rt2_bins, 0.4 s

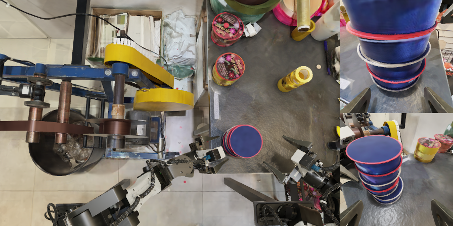R 219 -272 112, 60 72 -35, 78 -62 6, 93. L 227 -117 39, 33 -91 -25, -94 -33 0, 75. Camera 233 53 843, 14 0 -99, -1 -100 0

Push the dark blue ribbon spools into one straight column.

0 129 119 156 127 123 124 0 131 121 128 128 128 128 54
